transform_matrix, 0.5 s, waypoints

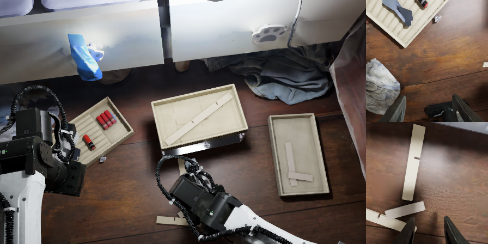R 238 -41 54, 28 1 -96, 24 -97 6, 39. L 306 266 180, -1 0 -100, -26 -97 0, 60. Camera 143 26 967, 32 -5 -95, -14 -99 0
right matrix: 0.929 0.238 0.284 0.238 0.247 -0.969 0.006 -0.041 0.277 0.065 -0.959 0.054; gripper: 0.039
left matrix: 0.966 -0.258 -0.006 0.306 -0.258 -0.966 0.000 0.266 -0.006 0.002 -1.000 0.180; gripper: 0.060

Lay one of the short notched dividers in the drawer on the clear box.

right matrix: 0.916 0.058 0.396 0.258 0.063 -0.998 0.001 -0.014 0.395 0.024 -0.918 0.055
left matrix: 0.966 -0.259 -0.006 0.306 -0.259 -0.966 -0.001 0.265 -0.005 0.002 -1.000 0.180
